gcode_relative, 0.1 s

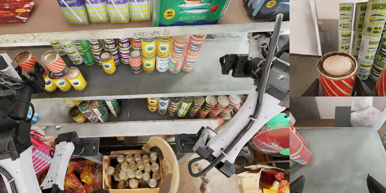R 191 -355 429, 83 1 -55, 0 -100 -3, 92. L 182 340 439, 99 14 -4, 14 -99 1, 52. Camera -165 -45 839, 48 1 -88, -3 -100 -2

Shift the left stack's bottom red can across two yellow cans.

T2 G91 G1 X0.3 Y-0.3 Z5.3 A0.0 B0.0 C0.0 S39.8
